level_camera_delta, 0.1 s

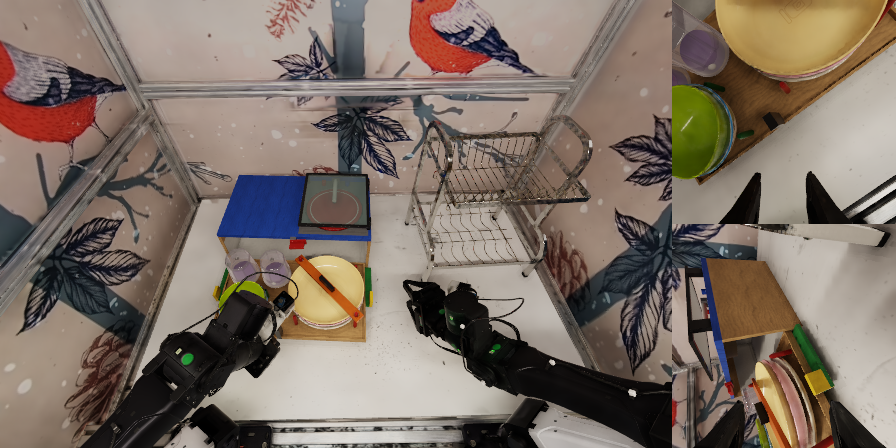R 174 674 339, -43 44 79, 22 90 -38, 57. L -154 643 223, 15 87 46, 76 20 -61, 31. Camera 797, -1 77 64, 100 1 0

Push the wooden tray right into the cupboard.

R500500500500500500501 L502504511512472486501
